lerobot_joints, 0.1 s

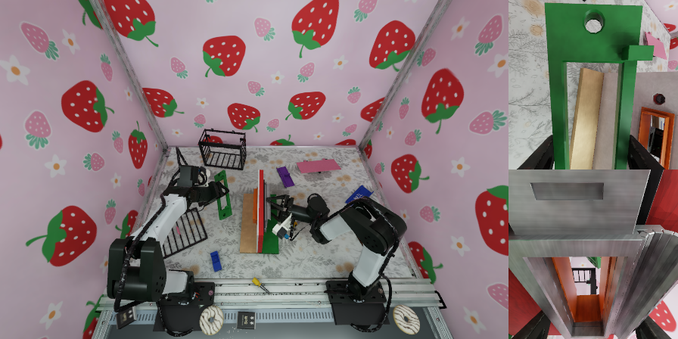R joints 33 105 26 78 -40 -90, 280 1 158, 30 95 0, 0 0 100, 72. L joints -5 79 53 -29 30 -29, 333 192 156, 45 -54 -71, 9 -77 63, 60. Camera -117 65 878, 62 -1 -78, -1 -100 0
{"right_j1.pos": 32.5, "right_j2.pos": 104.5, "right_j3.pos": 26.5, "right_j4.pos": 78.1, "right_j5.pos": -39.8, "right_j6.pos": -90.3, "right_grip.pos": 78, "left_j1.pos": -4.6, "left_j2.pos": 78.6, "left_j3.pos": 53.0, "left_j4.pos": -29.4, "left_j5.pos": 29.5, "left_j6.pos": -28.6, "left_grip.pos": 66}

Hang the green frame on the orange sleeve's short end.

{"right_j1.pos": 32.5, "right_j2.pos": 104.5, "right_j3.pos": 26.5, "right_j4.pos": 78.1, "right_j5.pos": -39.8, "right_j6.pos": -90.3, "right_grip.pos": 34, "left_j1.pos": -2.1, "left_j2.pos": 71.8, "left_j3.pos": 44.3, "left_j4.pos": -11.1, "left_j5.pos": 41.2, "left_j6.pos": -39.4, "left_grip.pos": 21}
